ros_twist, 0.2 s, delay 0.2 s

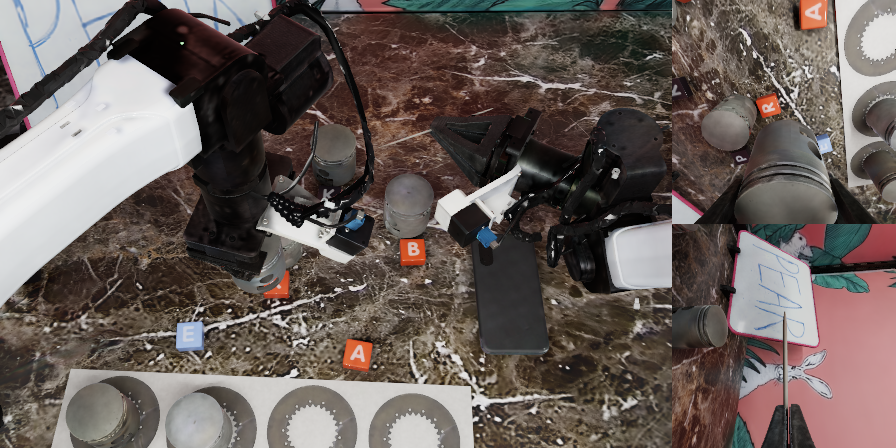R 424 -100 151, 49 87 -2, 6 -1 100, 2. L 282 96 159, -1 0 -100, -97 26 1, 57. Camera 5 0 713, 48 2 -88, 1 -100 -2

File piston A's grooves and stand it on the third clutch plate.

right_twist: {linear: {x: 0.000, y: 0.000, z: 0.000}, angular: {x: 0.00, y: 0.00, z: 0.00}}
right_gripper: {position: 0.000}
left_twist: {linear: {x: -0.144, y: -0.051, z: 0.000}, angular: {x: 0.01, y: -0.01, z: 0.29}}
left_gripper: {position: 0.017}
